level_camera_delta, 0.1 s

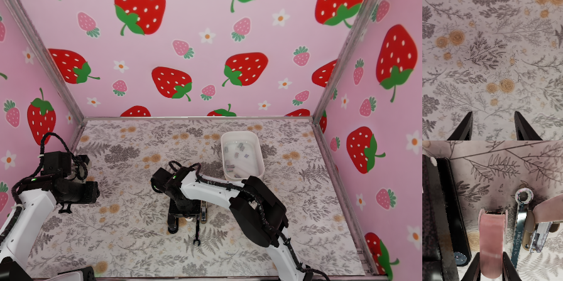R -87 838 360, 1 100 6, 100 0 -2, 24. L -407 744 389, 0 91 41, 100 0 2, 49. Camera 885, 0 77 64, 100 0 0

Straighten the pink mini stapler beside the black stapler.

R497503505501497500489 L500500500500500500501
